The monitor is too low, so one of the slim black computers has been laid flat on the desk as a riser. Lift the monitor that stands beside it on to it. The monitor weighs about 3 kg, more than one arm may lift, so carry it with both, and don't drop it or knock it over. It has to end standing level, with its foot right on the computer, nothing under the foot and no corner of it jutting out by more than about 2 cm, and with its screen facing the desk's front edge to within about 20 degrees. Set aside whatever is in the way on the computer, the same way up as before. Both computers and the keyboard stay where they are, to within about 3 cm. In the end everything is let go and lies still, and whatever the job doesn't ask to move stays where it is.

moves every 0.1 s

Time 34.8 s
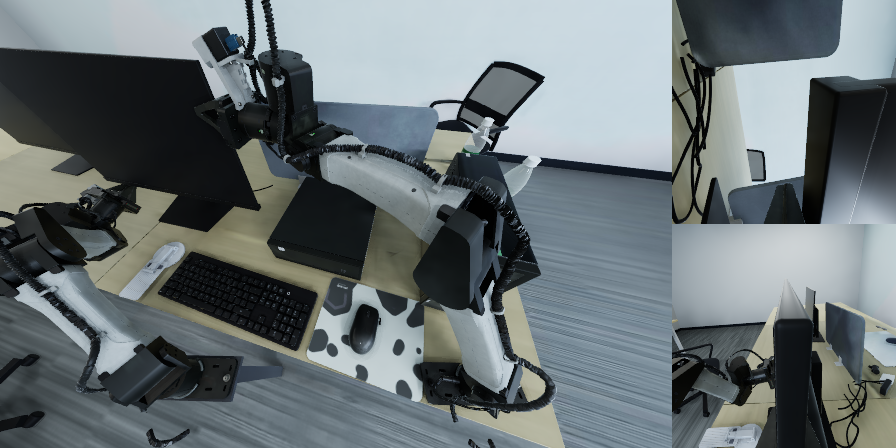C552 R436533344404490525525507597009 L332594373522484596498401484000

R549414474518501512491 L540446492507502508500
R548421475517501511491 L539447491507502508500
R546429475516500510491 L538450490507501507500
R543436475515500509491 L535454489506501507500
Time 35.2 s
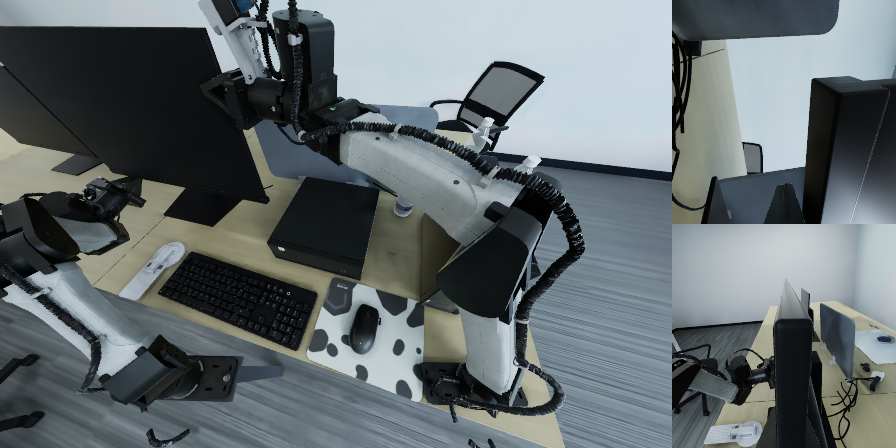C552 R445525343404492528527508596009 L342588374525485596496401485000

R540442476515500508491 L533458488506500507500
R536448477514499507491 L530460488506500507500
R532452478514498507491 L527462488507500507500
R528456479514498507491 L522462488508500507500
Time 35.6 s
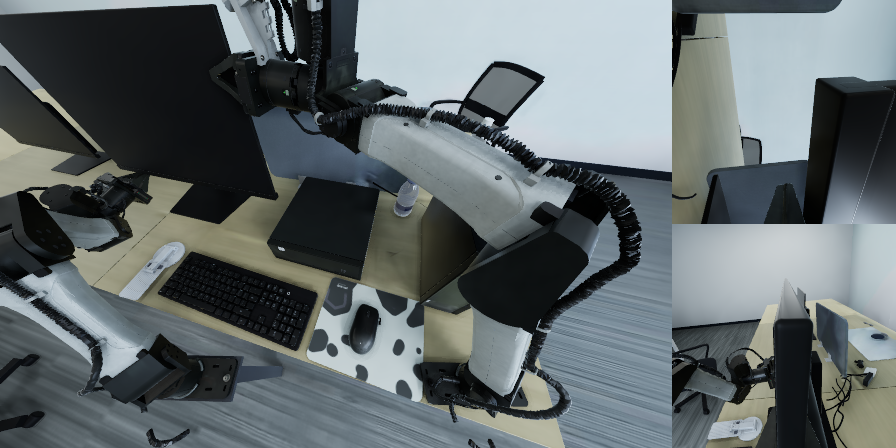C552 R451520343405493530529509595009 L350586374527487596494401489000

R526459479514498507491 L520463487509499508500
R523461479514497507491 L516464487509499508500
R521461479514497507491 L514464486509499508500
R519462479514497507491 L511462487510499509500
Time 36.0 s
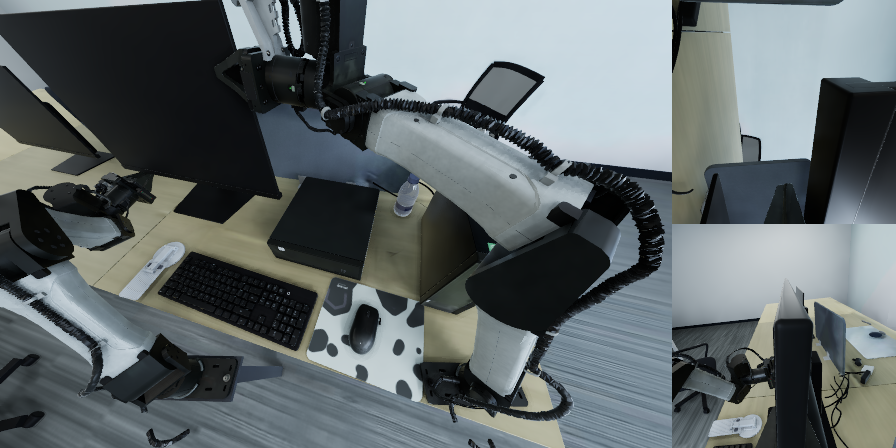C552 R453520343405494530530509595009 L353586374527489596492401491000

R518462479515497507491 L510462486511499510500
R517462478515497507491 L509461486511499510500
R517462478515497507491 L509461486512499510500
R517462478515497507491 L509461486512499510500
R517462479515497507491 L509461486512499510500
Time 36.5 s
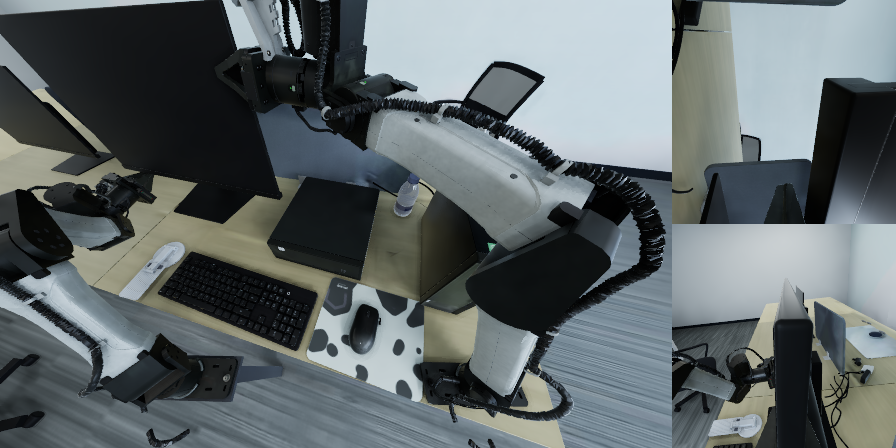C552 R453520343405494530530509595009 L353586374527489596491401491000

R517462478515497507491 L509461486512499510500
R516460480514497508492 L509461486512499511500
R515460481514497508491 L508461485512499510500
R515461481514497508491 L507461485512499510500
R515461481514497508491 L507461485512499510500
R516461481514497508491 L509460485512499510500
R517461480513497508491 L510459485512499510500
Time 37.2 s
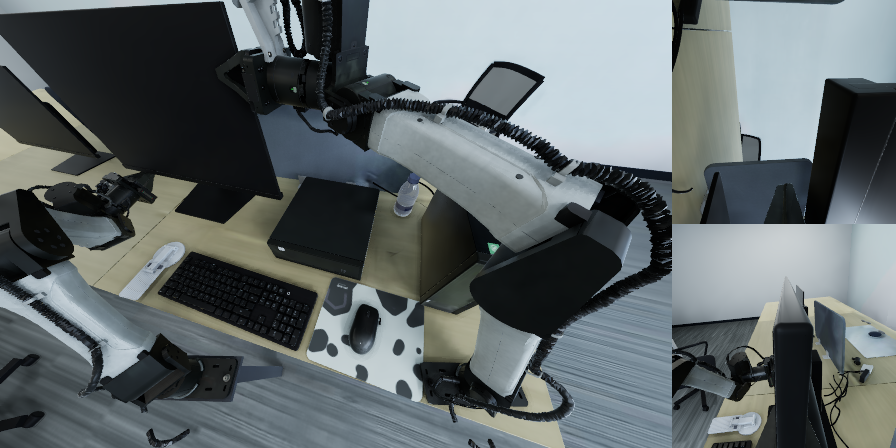C552 R454520342405495530530508595009 L353586375527489596491401491000

R520463480513497508491 L514457485512499510500
R523463480513498508491 L517455485512499510500
R527465479513498508492 L523455485512500510500
R528466480513498508492 L527455485512500510500
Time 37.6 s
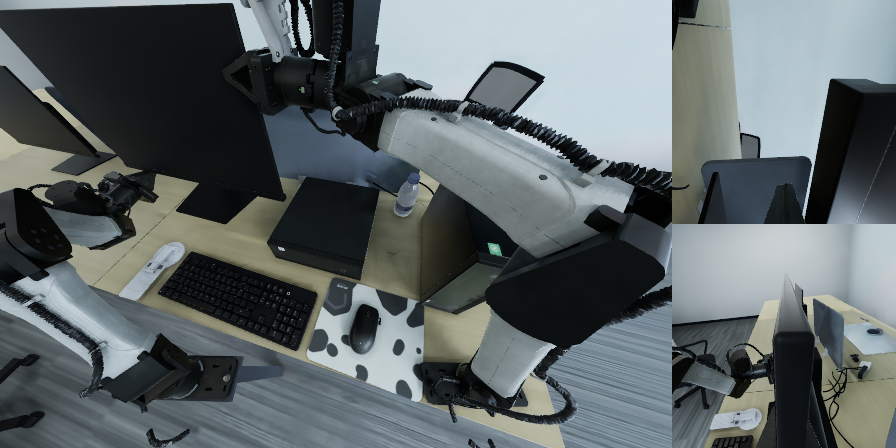C552 R457520341405496531530509595009 L356585374527490596491401492000

R531468480513498507492 L531457484513501511500
R532470481513498507491 L534460484513501511500
R535472480513498507491 L539461483514501511500
R537474480513499506492 L542462483515501511500
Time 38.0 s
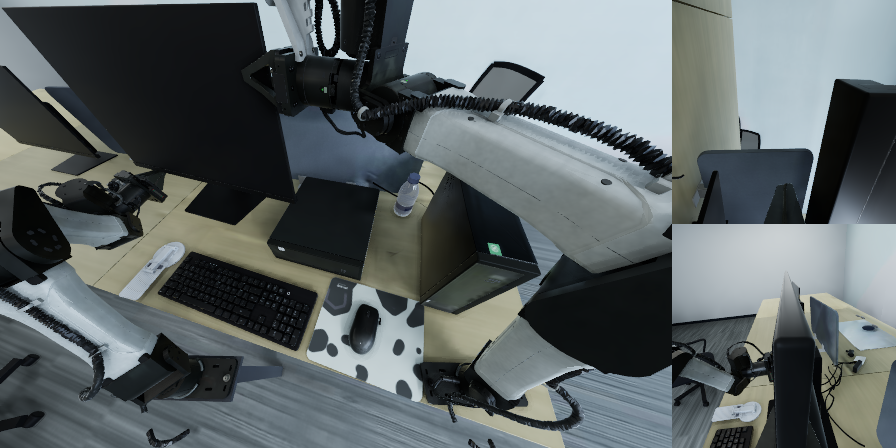C552 R466521339405497532532509594009 L365585374528491595489401494000

R540476479513499506491 L545460482516502511500
R541476479513499506492 L547457482518502512500
R542476479514499506491 L547454480519502513500
R541476479514498506492 L546452479521502513500
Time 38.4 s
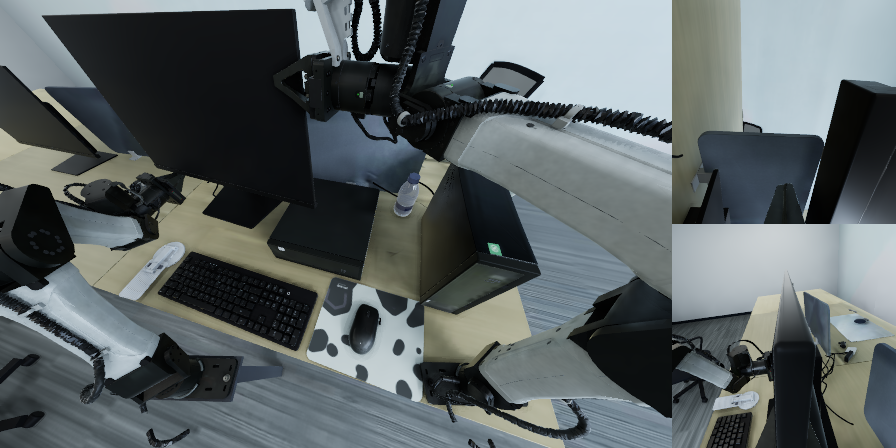C552 R478522337406499535535510593009 L379588374531494595487401498000

R540477479514498505492 L545450478522502513500
R539478480514498505491 L545449478523502513500
R538479480514498505491 L545449477524502513500
R538481480514499504491 L545449477525502512500
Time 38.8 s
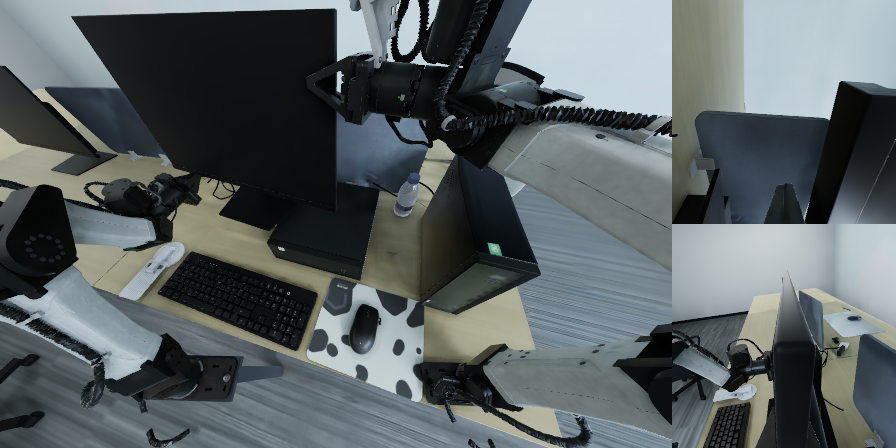C552 R490522335407499537537511592009 L392588373533496594487401500000

R538482480513499504491 L545448477526503512500
R538482481513499503491 L545448476527503511500
R538483481513499503491 L544447476527503511500
R537484482512499502491 L544447475527503510500
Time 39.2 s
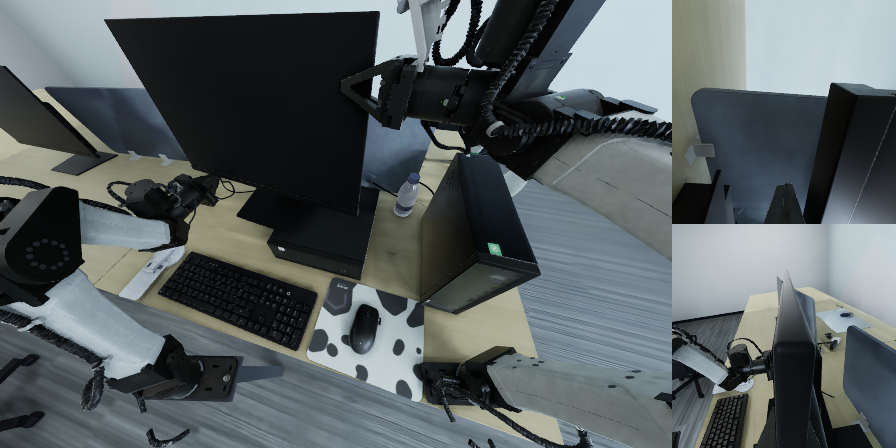C552 R503523332408500540540511591009 L405589373535497594488401501000

R537485482512499502491 L544446475527503509500
R536486483512498501491 L543447475528504508500
R536488483511498501491 L542447476528504507500
R535489484511498501491 L542447475528504506500
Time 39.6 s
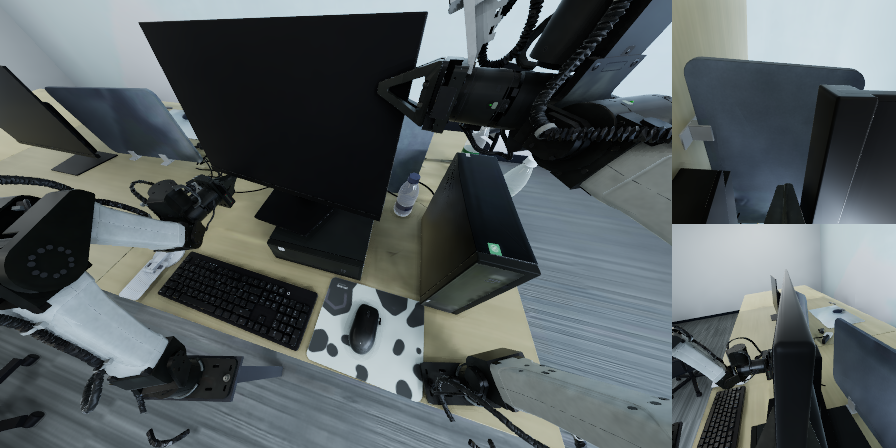C552 R516523330410501543543513589009 L419590372537498593490401502000

R534491484511498501491 L539448475528503505500
R532492484511497500491 L537448475529503505500
R529494485510497500492 L534450475528504504500
R526496487509497500491 L531453475528504503500
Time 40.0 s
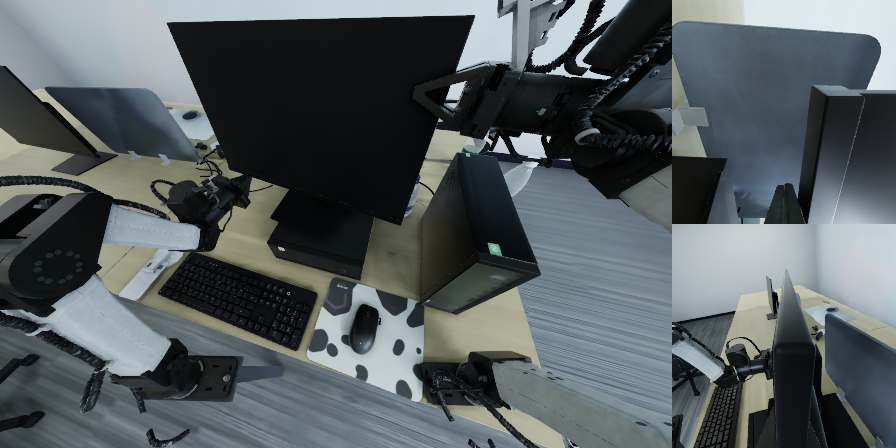C552 R527524328411501545545513588009 L430590371538497592491400500000

R522498489509497500491 L526456475527504503500
R519500491508497500492 L523458475526504502500
R515501493508497500492 L519460476526504502500
R513501495507497499491 L517463477525504502500
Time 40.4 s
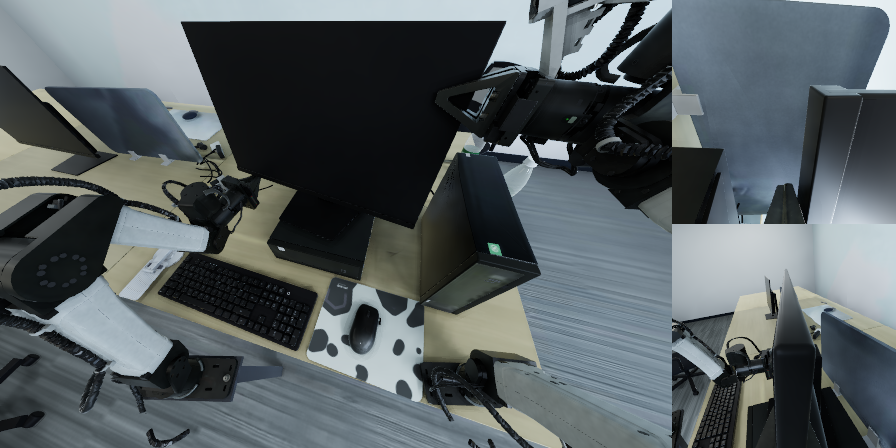C552 R534525325411500546545512588009 L437590370539495592492400499000

R509501496507497499491 L513463478525504502500
R506501497507497499491 L510464479524504501500
R503501497507497499491 L507464479524505501500
R501500498507497499491 L505464479524505501500
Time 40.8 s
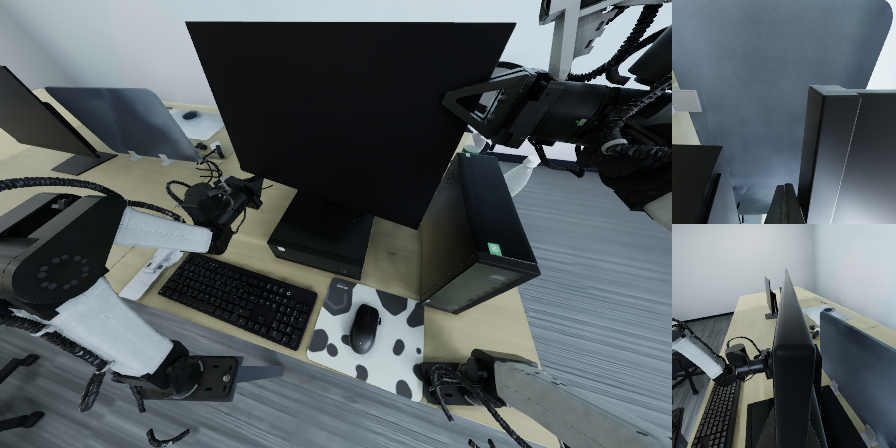C552 R536525325411500546545512588009 L439590370538495592492400498000

R500500498506497499491 L505464479524505501500
R500500498506497500491 L505464480524505501500
R500500498506497500491 L505464479524505501500
R500500499506497499491 L505464479524505501500
R500499499506497499491 L505464479524505501500
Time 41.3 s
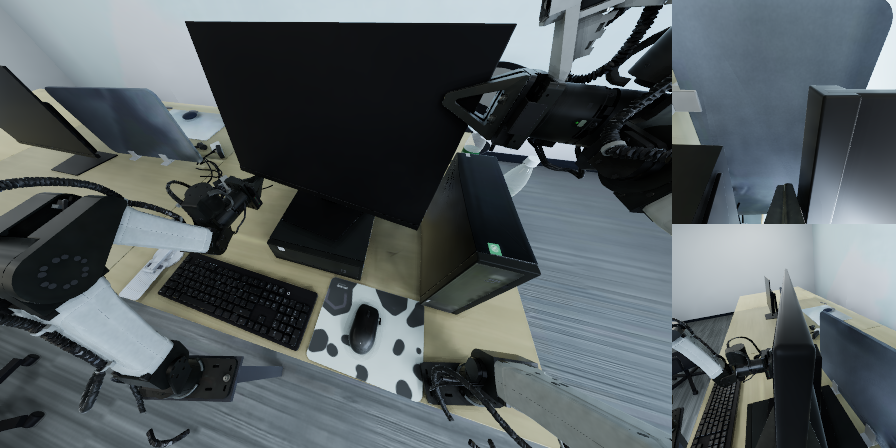C552 R536525325411500546545512588009 L439590370538495592492400498000

R500499499506497499491 L505464479524505501500
R500499499506497499491 L505463480524505501500
R501498499506497500491 L505460481524505501500
R501496500506498500491 L505456483523505501500
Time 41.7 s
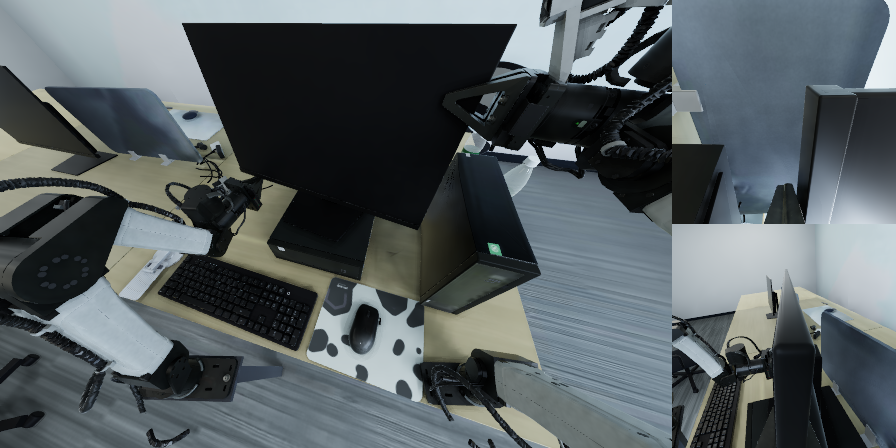C552 R536525324411500545544511589009 L439590369538495592493400497000

R501494501505498500491 L505452483523505500500
R500492500505498500491 L505449483523505500500
R501490500506498500491 L505446483523505501500
R501490499506498499491 L505445483524506501500
R501489499507497499491 L505444482524506501500
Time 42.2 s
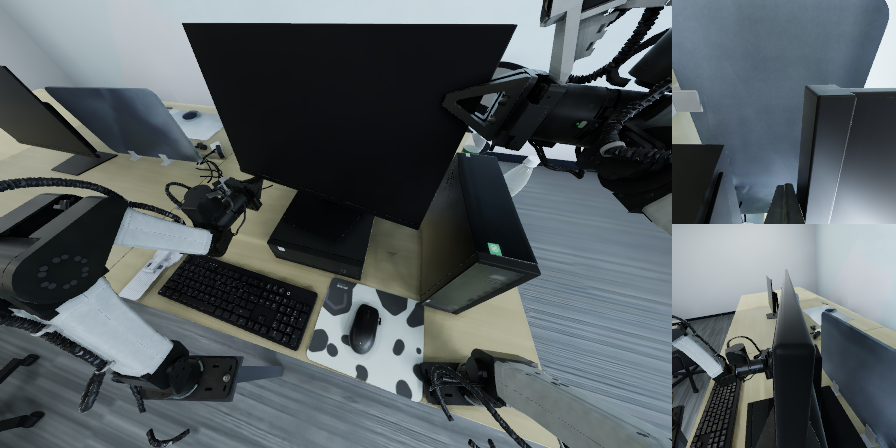C552 R536525324411500545544511589009 L439590369539495592494400497000

R501489498507497499491 L505444482525507502500
R501489497508496499491 L504444481526507502500
R501489497509496499491 L504444481526507502500
R501489496510495498491 L503444481527507502500
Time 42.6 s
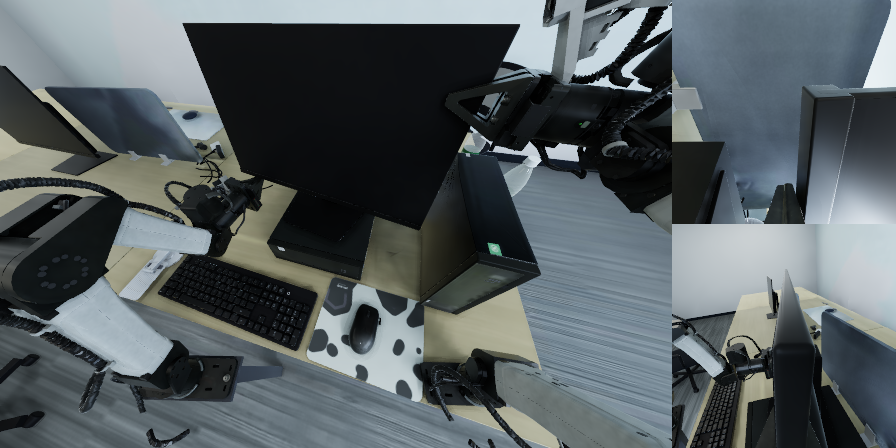C552 R537525324410500544544511589009 L439590369541494591495400496000

R500489496510495498491 L503444481527506502500
R500489496511495498491 L502444481528506502500
R499489496511495498491 L501444481528505501500
R499489496511495498491 L500443481528505501500
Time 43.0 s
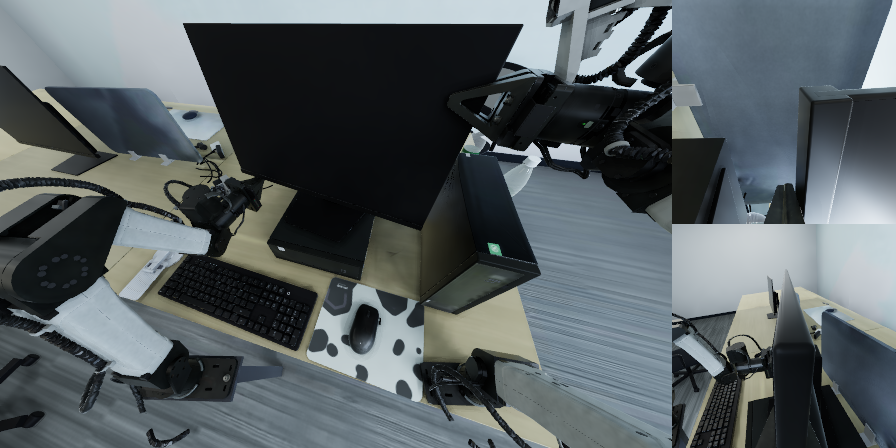C552 R537525324410499544544511589009 L440590368543494590496400496000

R498489496511495498491 L500443481528505501500
R498489496511495498491 L500443482528504500500
R498489496511495498491 L500444482528504500500
R498489496511495498491 L500443482528503500500
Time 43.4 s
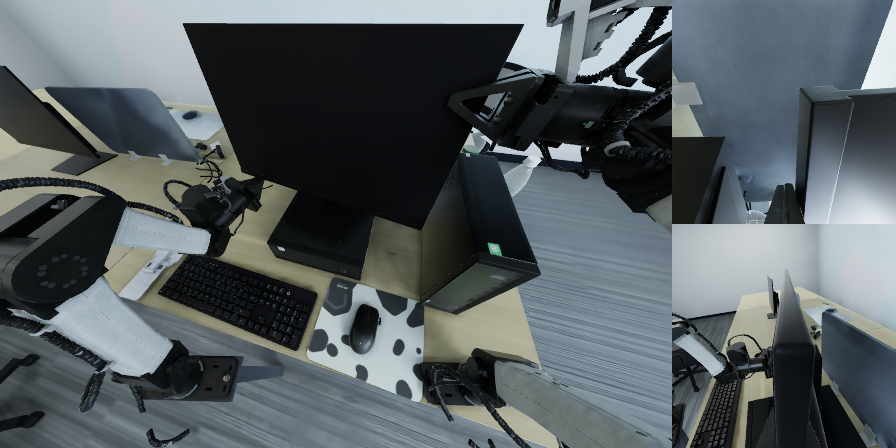C552 R537525324410499544544510589009 L440590368544494590496400496000

R498489496511495498491 L500443482528503500500
R498489496511495498491 L500443482528503500500
R498490497511495498491 L500444482528503501500
R498491497510496498491 L499445483527503501500
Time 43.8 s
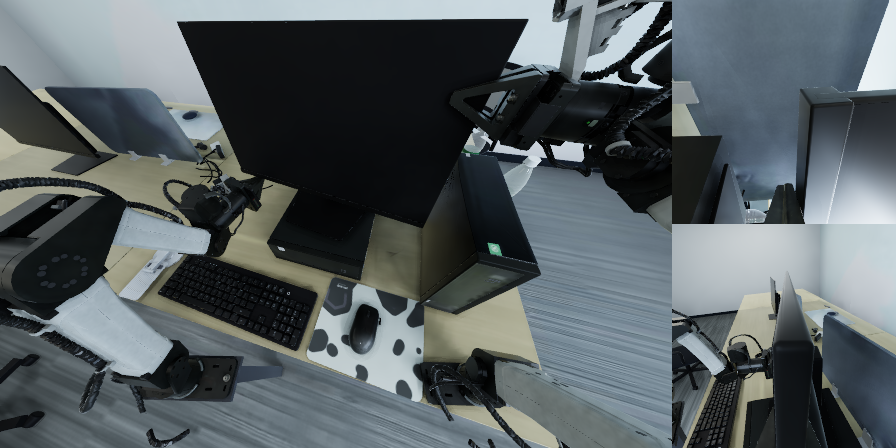C552 R537524323409498542542506591009 L440589368545493589496400495000

R498493499508497499491 L499446483527503501500
R499495501506498499491 L498446484527502500500
R499496502505498499491 L498447484526501500500
R500497503504499500491 L497447484526501500500
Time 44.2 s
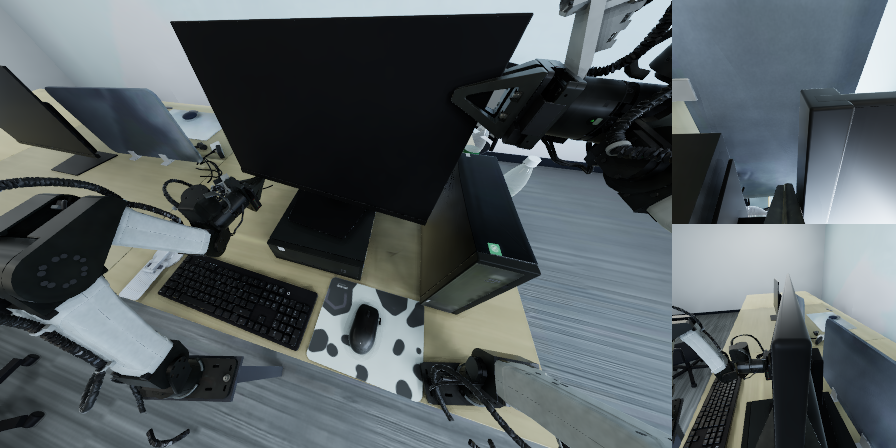C552 R537523322409498541541503591009 L441589368546493588496400494000

R500497503503499500491 L497447484526501500500
R500498503503499500491 L497447484526501500500
R500499504 L497447485526500500500
R500499504 L496447485526500500500
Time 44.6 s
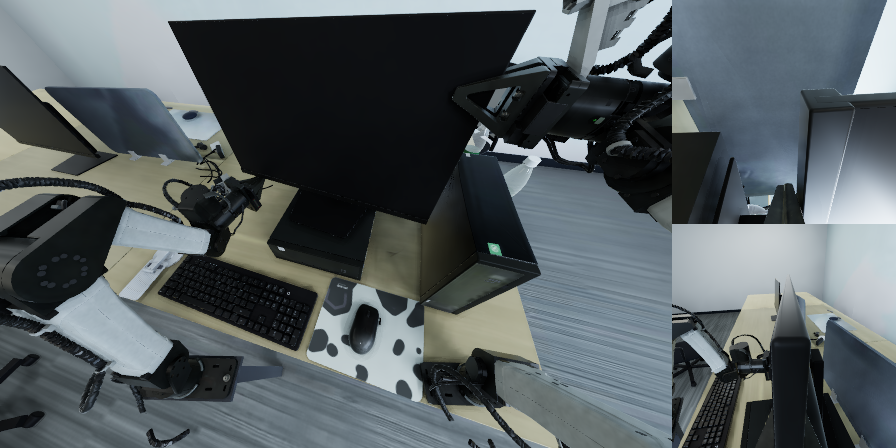C552 R537522322408497540540502592009 L441589367547493588496400494000

R500499504 L496447485526500500500
R500499505 L496448485526500500500
R499501505 L495451486525500500500
R499502505 L494454487523499500500
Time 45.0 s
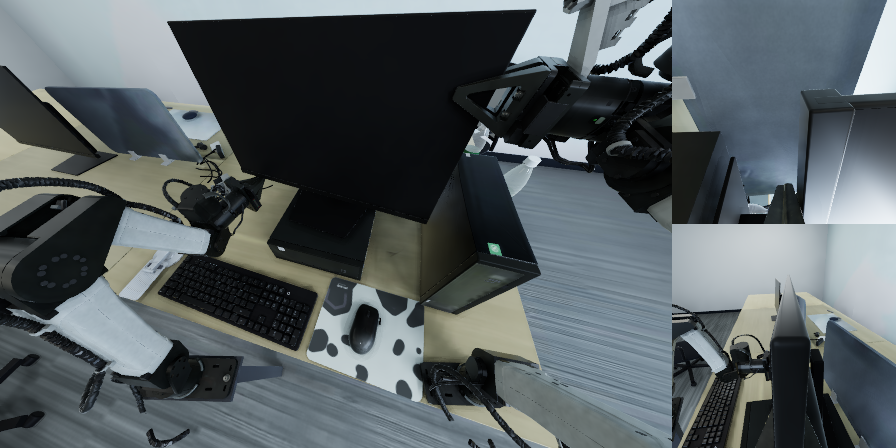C552 R537522322408497540540502592009 L441589367547493588496400494000

R499505504501501501491 L492461489521498500500
R499509505501501502491 L490468491518497500500
R499512505500501503491 L488474492516497500500
R498513504500502503491 L488479494514497500500
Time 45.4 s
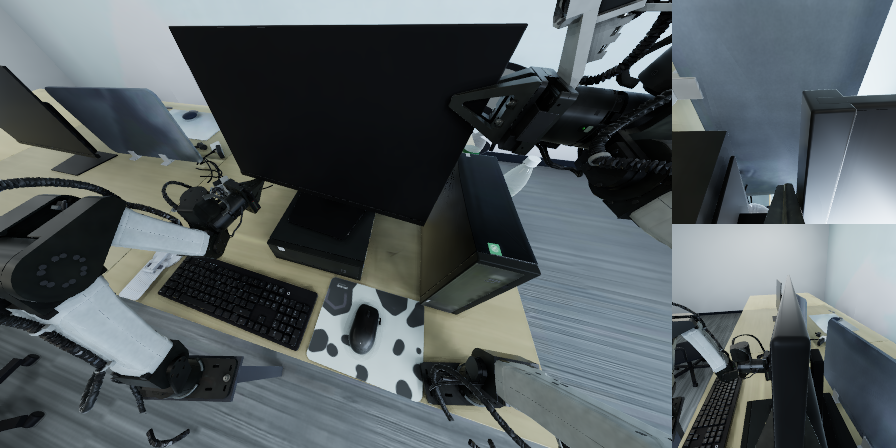C552 R537525322408496539539503592009 L440591367546494588496400495000

R498512503501502502491 L490480496515497500500
R498513502 L492484496515497500500
R497514502 L493487496514498500500
R497516503 L494489496514498500500
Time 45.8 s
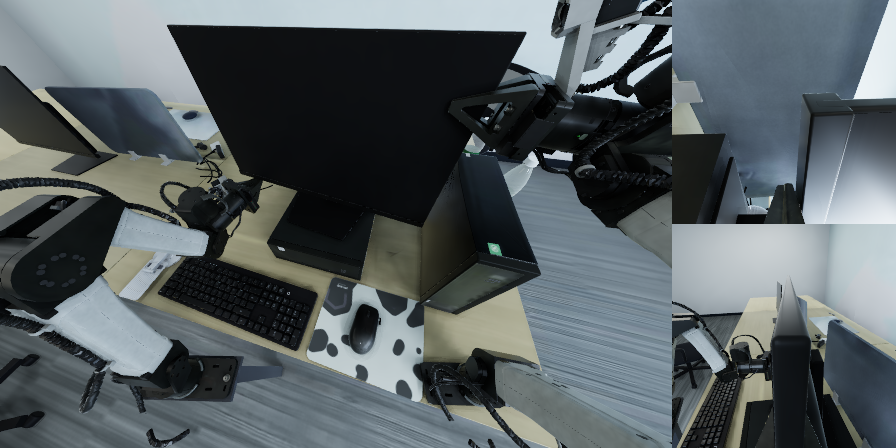C552 R537526321408495539539501592009 L439590367546493589496400494000

R498518506497503501491 L495493495513498500500
R499520509495504502491 L495496495511499500500
R500525513493504502491 L496502494509499500500
R501529516490505503491 L497507494507500500500
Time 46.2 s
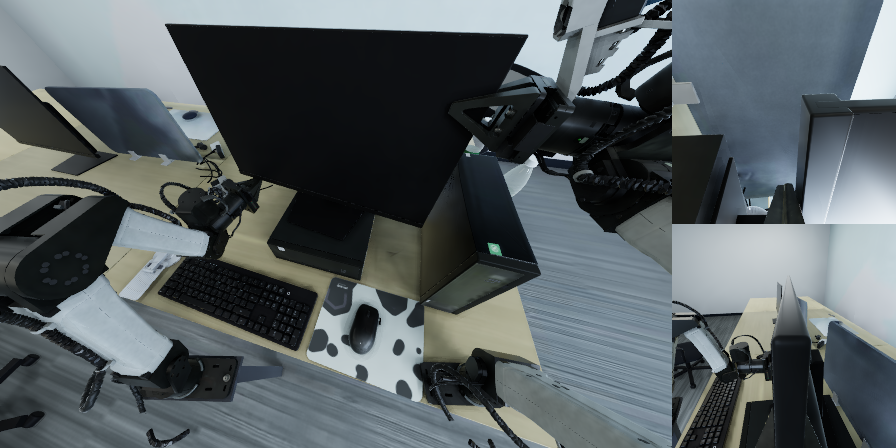C552 R537526321408494539539501592009 L439590367545491589496400493000

R502533519487506503491 L499513493504501500500
R503538523484507504491 L500520492502501500500
R503543525481508504491 L502526491499502500500
R505548528478508504491 L504532491497503501500
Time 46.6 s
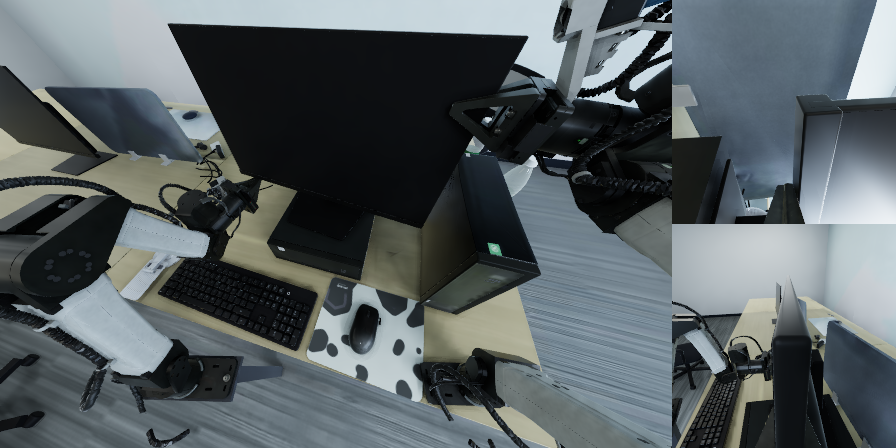C552 R538526321408494540539502592009 L438590366545490589496401490000

R505552530477509505491 L506537491494504501500
R505556532475509505491 L507542491492504501500
R504555531475508505491 L507542491492504501500
R502554528477507504491 L507542491491504501500
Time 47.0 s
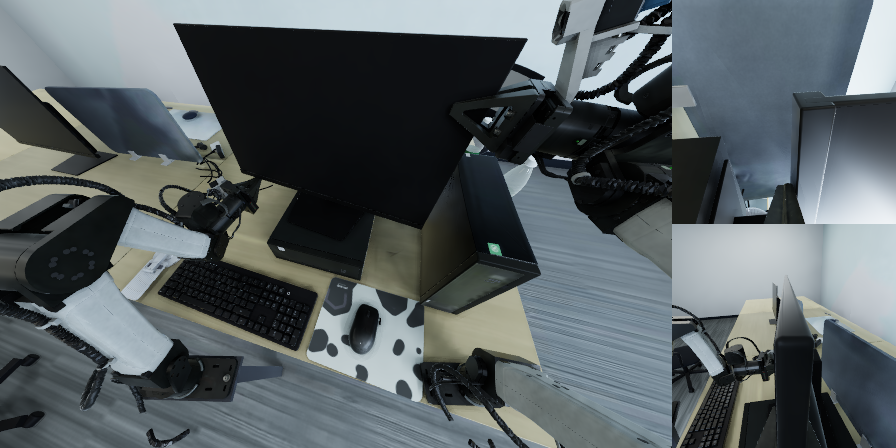C552 R539527322409494541541503591009 L438590366545488589496401489000

R502554528477507504491 L507542492491504501500
R502554528477507504491 L507542492491504501500
R502554528477507504491 L507542492491504501500
R502554528477507504491 L507542492491504501500
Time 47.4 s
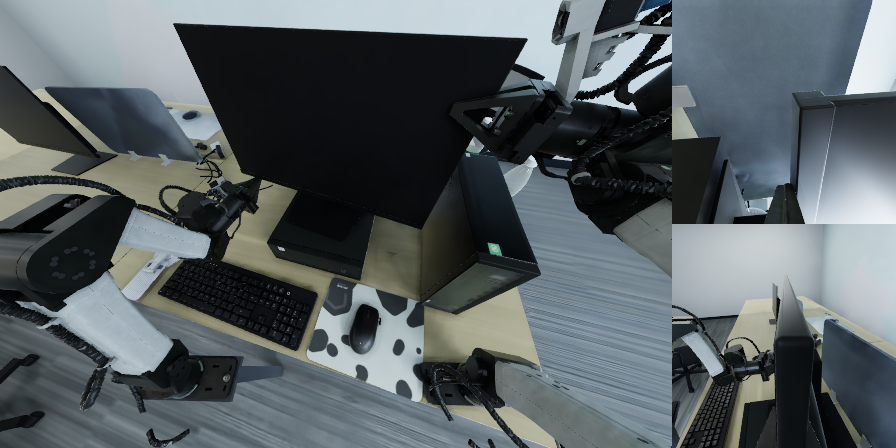C552 R539527322409494541541503591009 L438590366545488589496401489000

R502554528477507504491 L507542492491504501500
R502554528477507504491 L507542492490504501500
R502554528477507504540 L507542491490504501500
R502554528477507504540 L506542490490504501500
R503555529475507505540 L504542486489504502500
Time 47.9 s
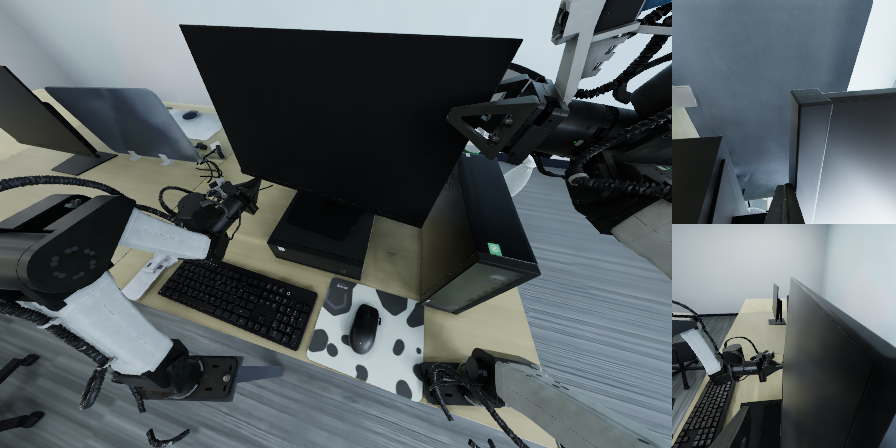C552 R537527321409493540540498592050 L437590365544488589496401489000

R505555528472507506540 L503541484488504503500
R511551527471509506540 L501541479485503504500
R513547524472510506521 L500542475483503505500
R520543517472513506505 L498544471480503506500
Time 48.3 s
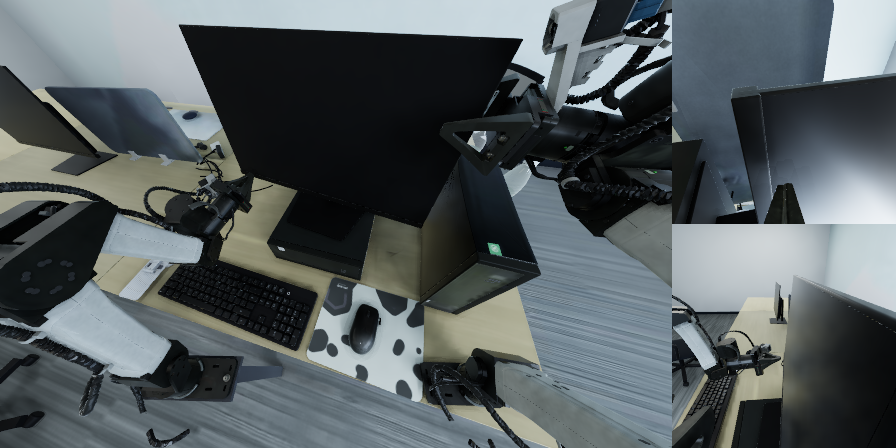C552 R537528321408494539540496592092 L435581361543479588496402479000

R526540511473516506500 L498566471471503507500
R533536502474519506500 L496588474462503508500
R538535499474522507500 L494599476456504508500
R543537498473525508500 L493603479453504508500
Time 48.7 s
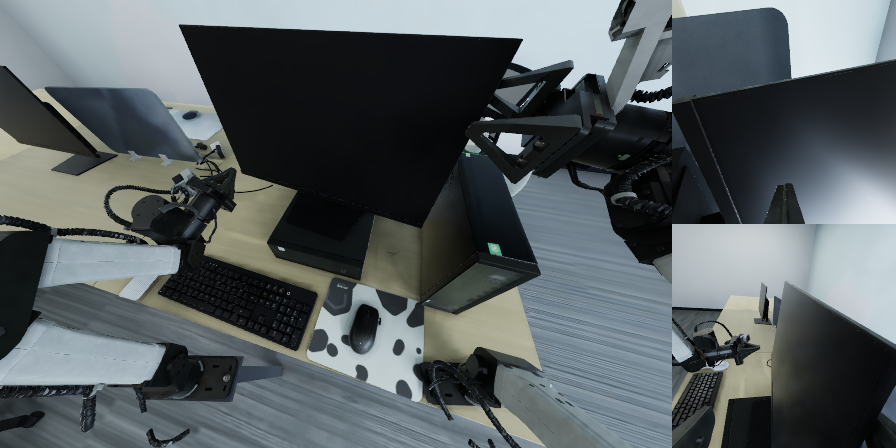C552 R543524313414493550550488585093 L429572353538478590502403475000

R546539498473528509500 L493606481452505507500
R546540499475530509500 L496609483452506506500
R546542502476531510500 L498612485452507504500
R544546510474529513500 L501613486453508502500
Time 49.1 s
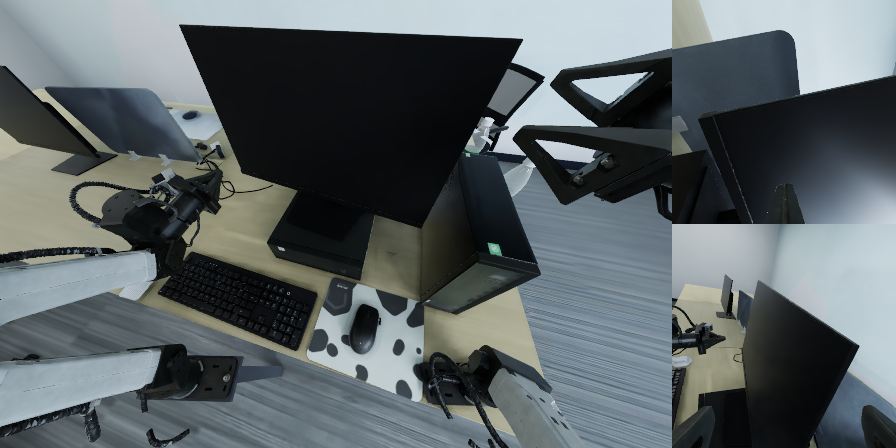C552 R550519303427492568567476570093 L422572351535488593509402483000

R544548517473527516500 L504609486455508501500
R539548522473522518500 L508604486458508499500
R537548524473519519500 L511599487460508498500
R533547526473515520500 L513596488462508497500
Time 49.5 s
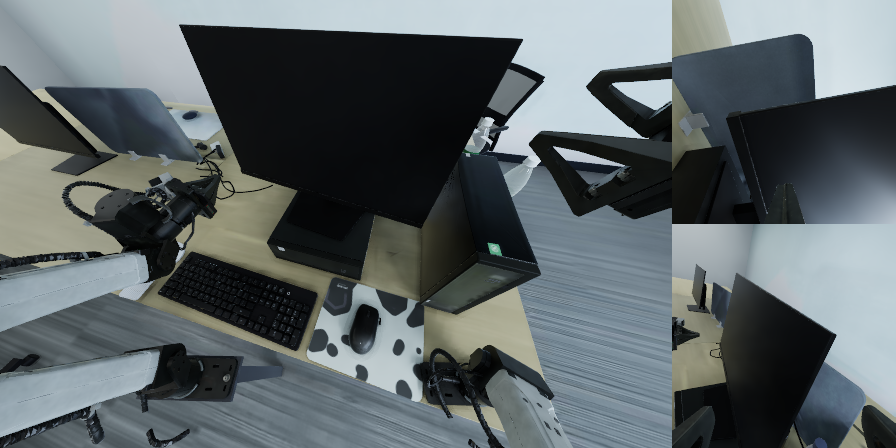C552 R554519301436492576575472560093 L420575350535495594512401490000

R530547526473513521500 L513595488463508497500
R528546525474512521500 L513593489464508497500
R527545525474511521500 L513591489465508497500
R527546525474511521500 L513590489466508497500
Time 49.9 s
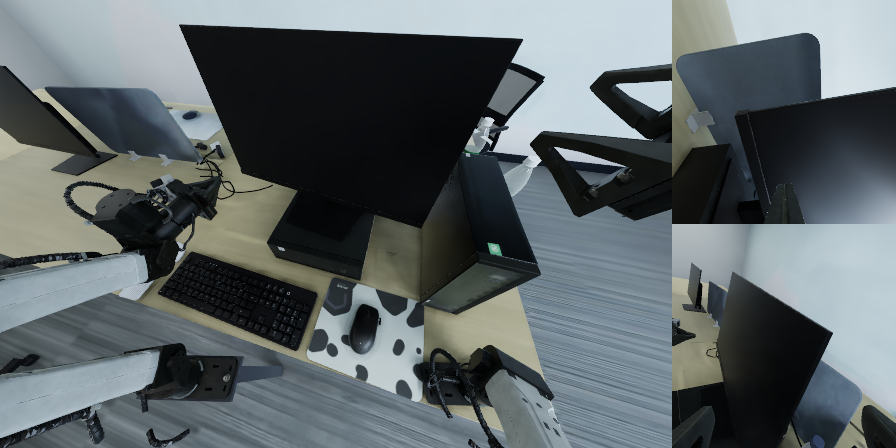C552 R554519300437492577576472559093 L419577350535497594512401492000

R528546526474511521500 L514589489466508496500
R528546526474511521500 L514589489466508496500
R528546526474511521500 L514589489466508496500
R528546526474511521500 L514589489466508496500
R528546526474511521500 L513589489466508496500
R525543523475509520500 L513589489466508496500
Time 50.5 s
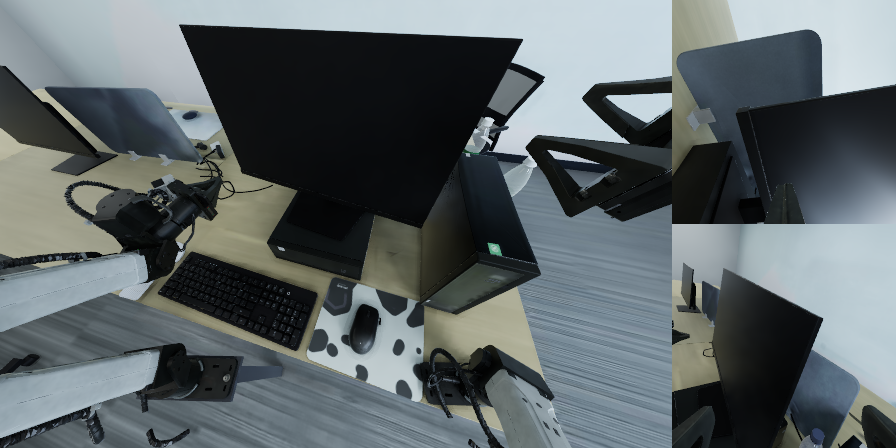C552 R557523303441493580579478557093 L420577349536498593512401493000

R519536518478507518500 L512587489467507496500
R513528512481505515500 L510585490467506496500
R508523507484503512500 L510585490467505496500
R506521506485502511500 L509584490468505496500
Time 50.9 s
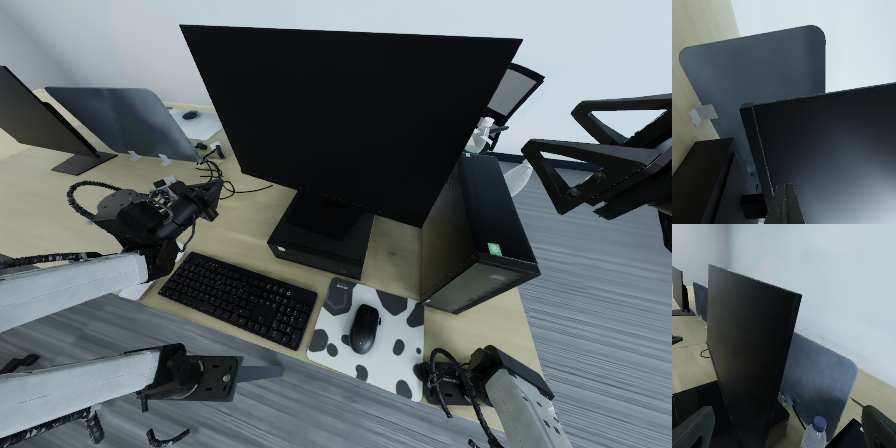C552 R560526306444495583582486555093 L420578349537499593512401494000

R505520506486502511500 L509583490468505496500
R505519505486502510500 L509583490468505496500
R505519505487502510500 L509582490468505496500
R505519505487502510500 L509582490469505496500
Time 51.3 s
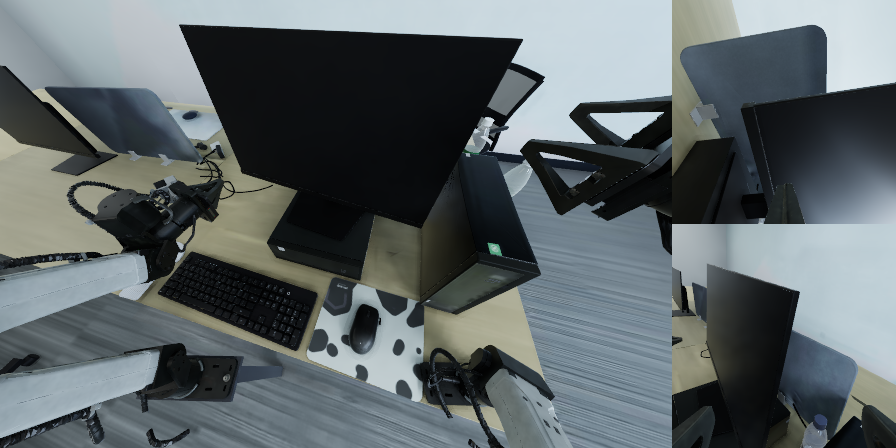C552 R560526306444495583583487555093 L420578349537499593512401494000

R504518505487502510500 L509582490469505496500
R504518505487501510500 L509582490469505496500
R504518504487501510500 L509581491469505496500
R504518504487501510500 L509581491469505496500
R503518504487501510500 L509581491469505496500
R503518504487501510500 L509581491469505496500
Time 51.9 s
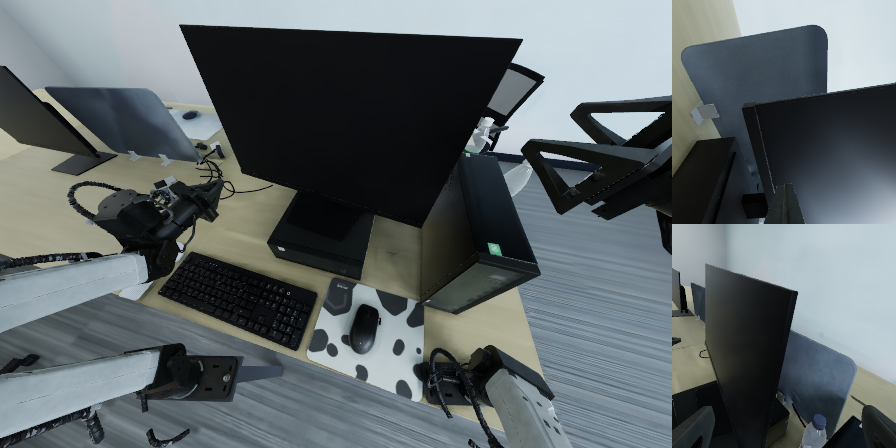C552 R560526306445495583583487554093 L421579349538500593512401495000

R504518504487501510500 L509581491469505496500
R504518504487501510500 L508576491470504497500
R503518504487501510500 L506562492475503497500
R503518504487501510500 L505544493481502498500
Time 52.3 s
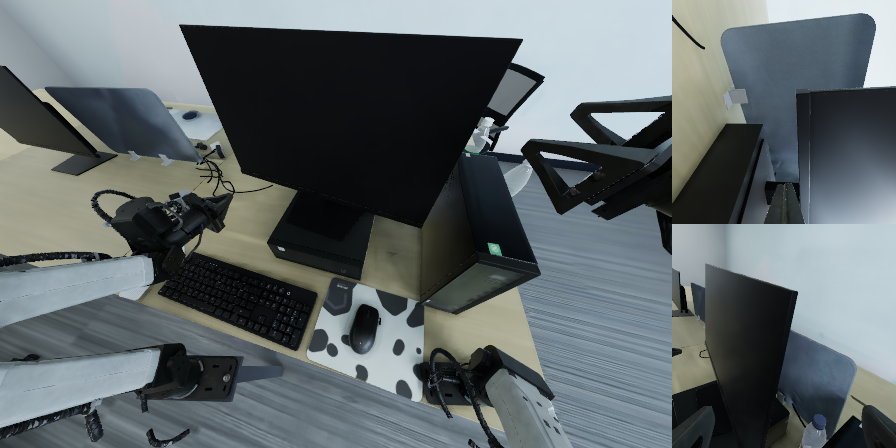C552 R560526306445495583583487554093 L422590348540511591511401508000

R504518504487501510500 L504535495484501498500
R504518504487501510500 L504534495485501498500
R504518504487501510500 L504534495485501498500
R504518504487501510500 L503534495485501498500
R503518504487501510500 L503533495485501498500
R503517504488501509500 L504533495485501498500
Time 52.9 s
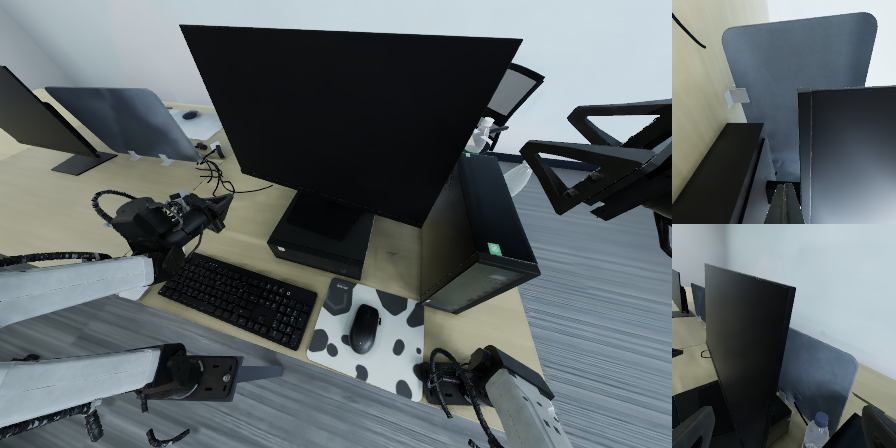C552 R561527306445496583583489554093 L422590348540512591511401508000

R503515503489501508500 L504533495485501498500
R502514502490501507500 L504533495485501498500
R502513502491500507500 L503533495485501498500
R501512502492500506500 L503533495485501498500
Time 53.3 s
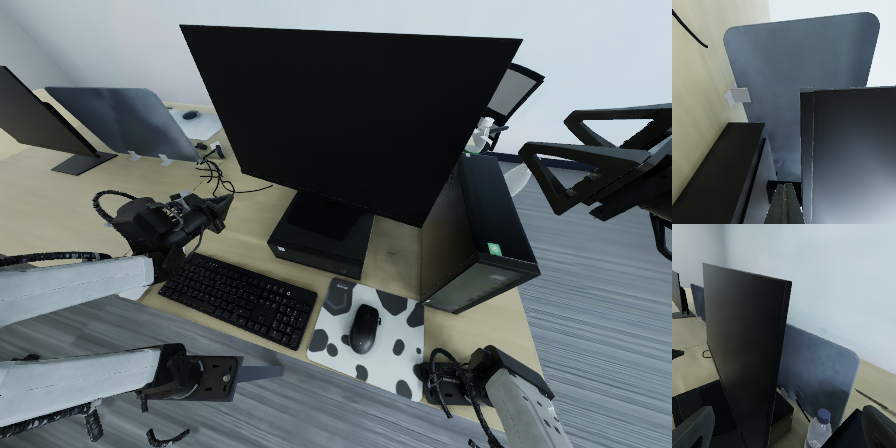C552 R561528307445497584584492554093 L422591348540513591511401509000

R501511502492500506500 L502531495486501498500
R501511502492500506500 L503529495486501498500
R501511501492500506500 L503528495487501498500
R501511501492500506500 L503528495487501498500
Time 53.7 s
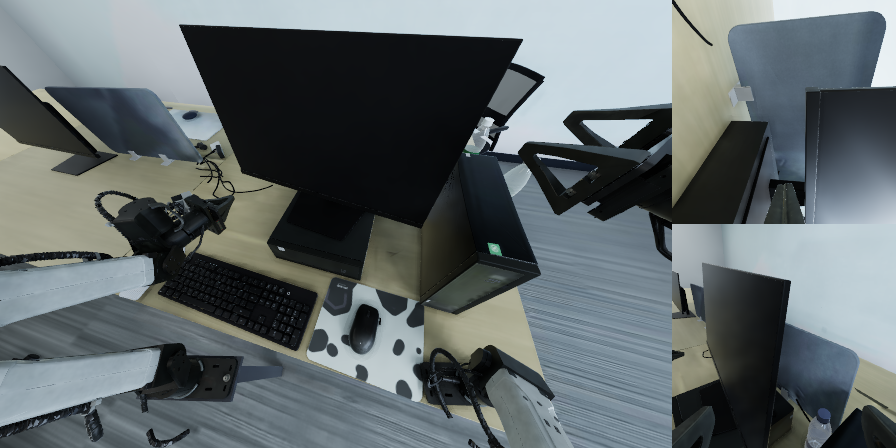C552 R561528307445497584584492554093 L422592348541514590511401510000

R501511501492500506500 L503527496488501498500
R501511501492500506500 L503527496488501498500
R501511501492500506500 L503526496488501498500
R500510501493500506500 L503525495488501498500
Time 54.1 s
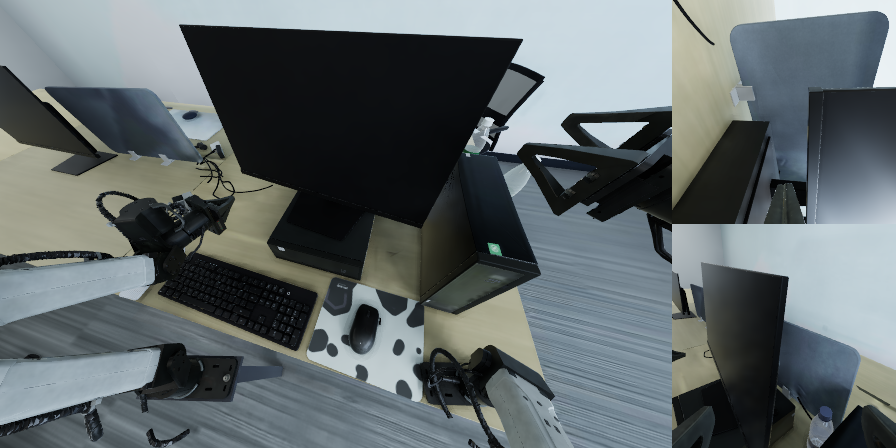C552 R561529307445498584584495554093 L422592348541514590511401511000

R500508501494500505500 L503524495488501498500
R500506500496500503500 L503524495488501498500
R500505500496500502500 L503524495488501498500
R500505500497500502500 L503524495488501498500
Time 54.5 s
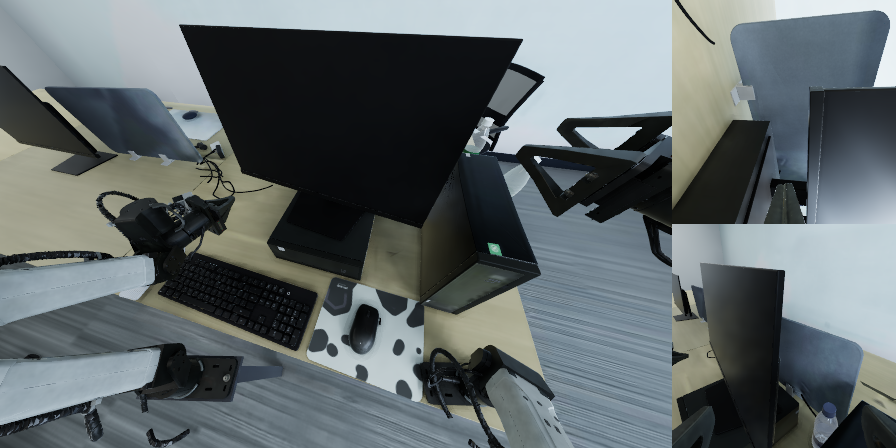C552 R561530307445499584584498554093 L422593348541515590511401511000

R500504500497500502500 L503524495489500498500
R499503499 L502522496489500498500
R499502499 L501521496490500499500
R499502499 L500519497490500499500
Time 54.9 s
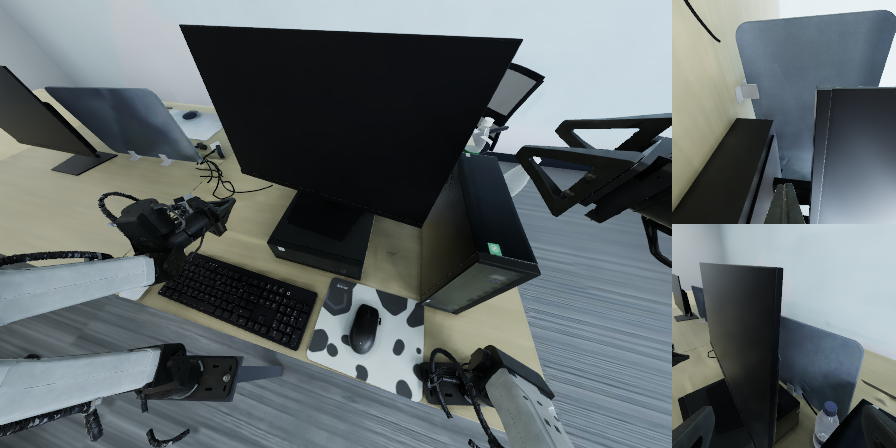C552 R561530307445499584584499555093 L422594347541516590510401513000

R499502499 L501519497491500499500
R499502499 L501518497491500499500
R499502499 L501517497491500499500
L501518497491500499500
